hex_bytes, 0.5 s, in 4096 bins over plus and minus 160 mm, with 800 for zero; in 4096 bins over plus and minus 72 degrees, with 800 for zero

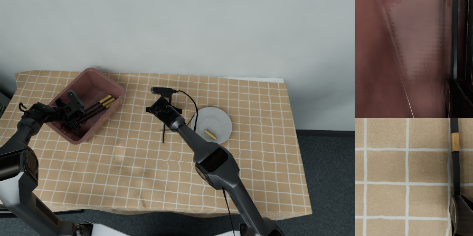R -52 858 414, 2 93 38, 100 1 -6, 4. L -420 849 397, 17 89 42, 59 25 -77, 5. Camera 874, 0 91 41, 100 0 0

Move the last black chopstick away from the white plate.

8337EC74D80B8017E6FFF8018077F4800800800D3E
